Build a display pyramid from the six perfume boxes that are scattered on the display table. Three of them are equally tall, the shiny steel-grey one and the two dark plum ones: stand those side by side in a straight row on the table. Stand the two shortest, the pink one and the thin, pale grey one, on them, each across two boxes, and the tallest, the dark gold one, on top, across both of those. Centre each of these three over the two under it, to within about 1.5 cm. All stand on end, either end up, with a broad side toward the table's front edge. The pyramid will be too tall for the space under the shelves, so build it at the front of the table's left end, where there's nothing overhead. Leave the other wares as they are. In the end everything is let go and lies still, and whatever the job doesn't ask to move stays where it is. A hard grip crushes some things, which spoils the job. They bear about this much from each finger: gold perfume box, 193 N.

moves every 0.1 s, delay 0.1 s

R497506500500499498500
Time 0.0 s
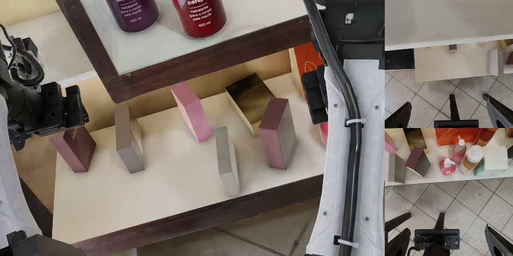C546 R519639376497588547600500507092 L405637391497587548600498509092

R495511501500498496500
R482519505505491492492
R472523508509485490492
R460529509513480489488
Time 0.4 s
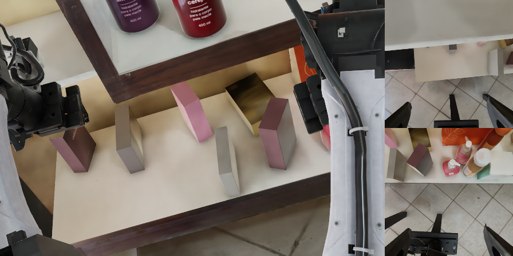C546 R514644378496587549598495518086 L405637391497587548600498509092

R454533512515478489492
R448536513517480490488
R446537514518483491492
R445538514519490494500
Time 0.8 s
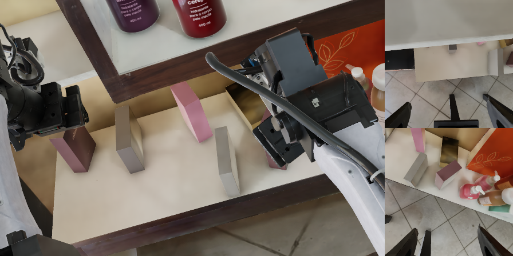C546 R494655384484576563585479548071 L405637391497587548600498509092

R444539515519495496500
R447536513518501500500
R450535512517505502500
R455532511515509504500
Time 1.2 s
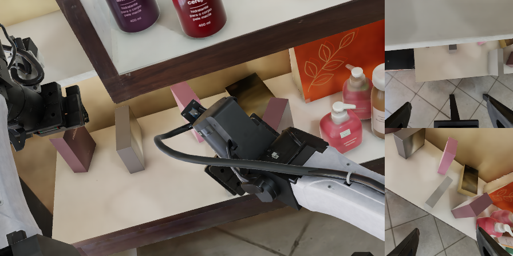C546 R469668389473561574576467555069 L405637391497587548600498509092

R459530510514512506500
R461526510514514509500
R462525509514515511500
R456519509513516514500
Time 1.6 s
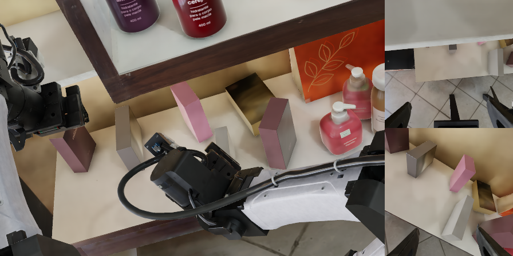C546 R449679393471546584581465547069 L405637391497587548600498509092

R450513510512516517500
R451509511510516518500
R452501512509516519500
R457500513508516519500
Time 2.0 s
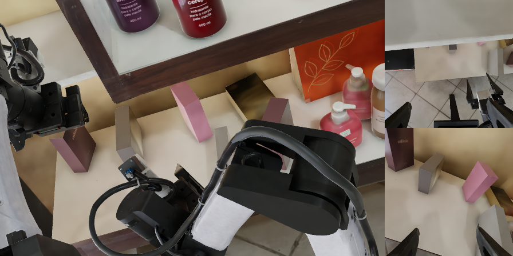C546 R432688396475532591590472534069 L405637391497587548600498509092

R457500513507516519500
R453501514506516517500
R449502514505517517500
R443500514505516516500
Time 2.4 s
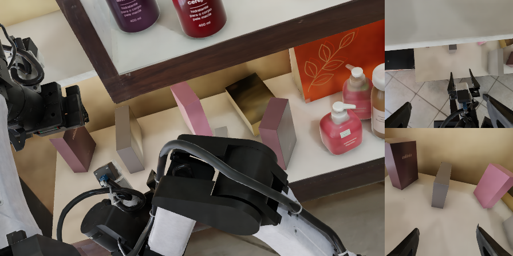C546 R416693401483524596596482521069 L405637391497587548600498509092

R441499515505515516500
R441497514504513514500
R442498514503512512500
R448500513503509510500
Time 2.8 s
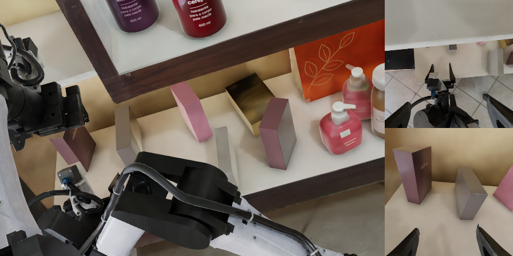C546 R395696407493522597599488509069 L405637391497587548600498509092

R453502513503507510500
R466506514501505507500
R475508515500503505500
R483504512501503505500
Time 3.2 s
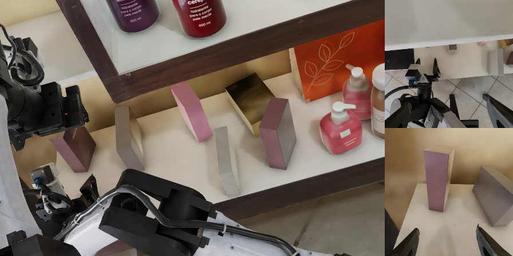C546 R381700411497521598599491505069 L405637391497587548600498509092

R486502509501502505500
R490484503502502507500
R491468497504502510500
R493469497504502510500
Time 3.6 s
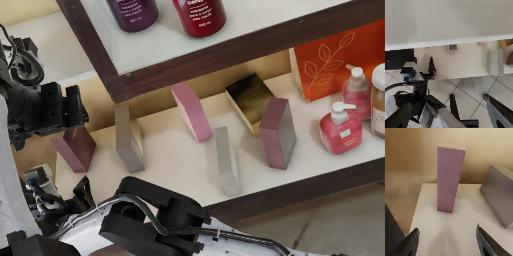C546 R377701413497521598600492505069 L405637391497587548600498509092

R496472499503503509500
R496472499503502508500
R496472499503502508500
R496473499503502508500
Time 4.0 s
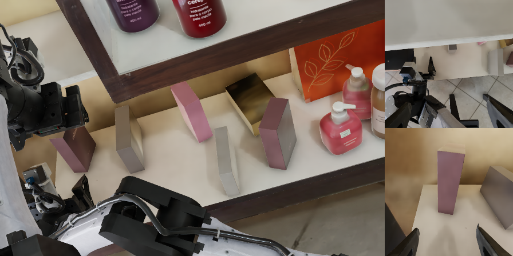C546 R376700413497521598600493505069 L405637391497587548600498509092

R497473499503502508500
R497475499503502507500
R497478499502502506500
R498483499502501504500
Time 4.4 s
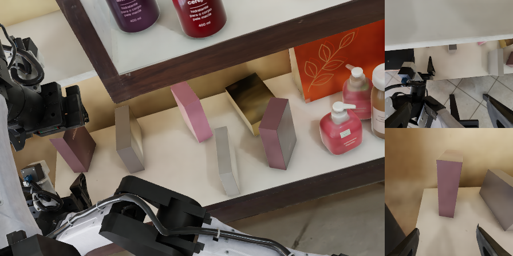C546 R376697413497519598600497503069 L405637391497587548600498509092

R499491499
hold
R501505500
R501506500
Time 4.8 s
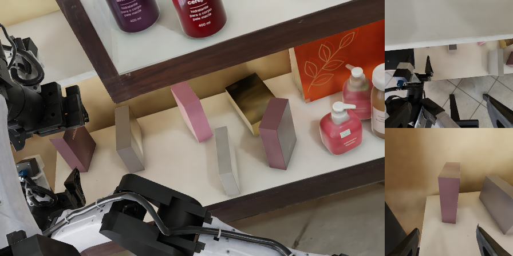C546 R375692413498517598600502502069 L405637391497587548600498509092

R501506500
R501506500
R501506500
R501506500
R501506500
R501506500
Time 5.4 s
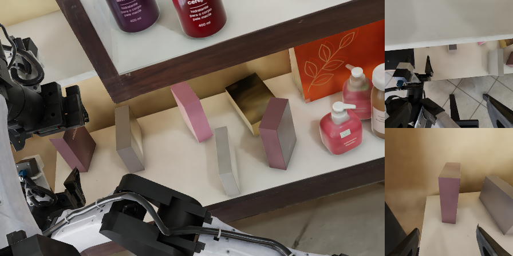C546 R375692413498517599600501502069 L405637391497587548600498509092

R501506500
R501506500
R500505500
R500503500
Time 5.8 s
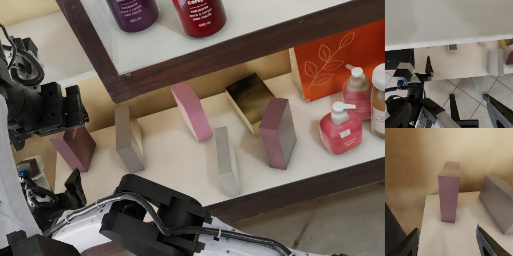C546 R375692413498517598600500502069 L405637391497587548600498509092

R500503500
R500503500
R498515510498498497500
R497526519497497494500
R498525533497498494500
R501523546498499496500
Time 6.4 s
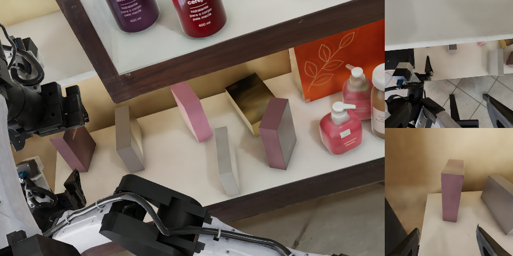C546 R374694413496518598600498505069 L405637391497587548600498509092

R504519553498501497500
R504516552498501497500
R503518544498500497500
R502522538498500497500
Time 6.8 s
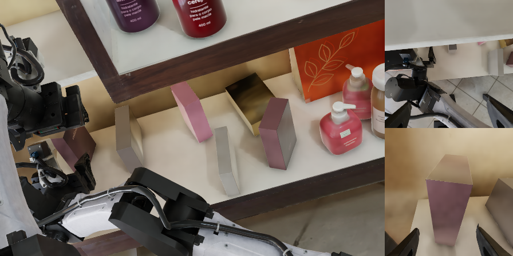C546 R376698428498520598600496503069 L405637391497587548600498509092

R501521528499499497500
R502518521
R498492509501500503500
R493466500504501510500
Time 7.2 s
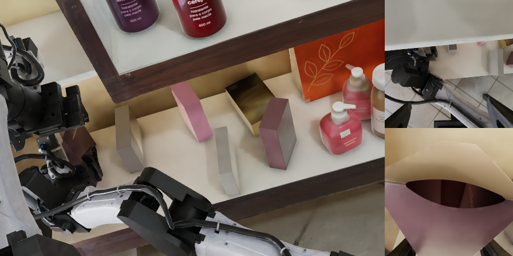C546 R377703435498521598600493503069 L405637391497587548600498509092

R493467500504501510500
R497473502503502508500
R497474502502502507500
R498475501502502507500
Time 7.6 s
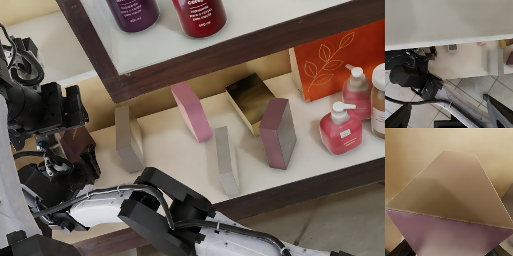C546 R376700436498520598600495503069 L405637391497587548600498509092

R498479501502502507500
R499482501502501506500
R499483501502501505500
R499487500501501504500
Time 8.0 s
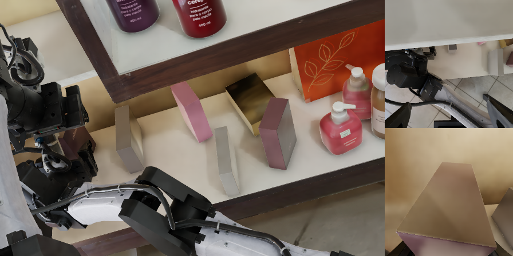C546 R376698436498519598600498502069 L405637391497587548600498509092

R499488500501501503500
R499489500
R499494500
R499498499
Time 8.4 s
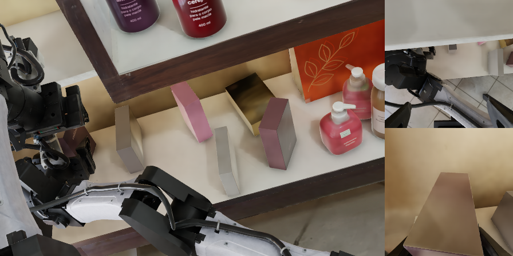C546 R376695436499518598600502501069 L405637391497587548600498509092

hold
hold
hold
hold
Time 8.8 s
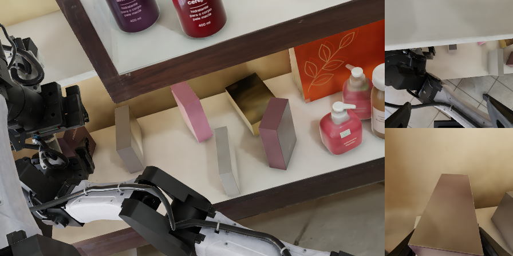C546 R375695436499518598600502501069 L405637391497587548600498509092

hold
R500500500500499500460
R500501500500500500460
R500501500500500499460
R500502500500499499466
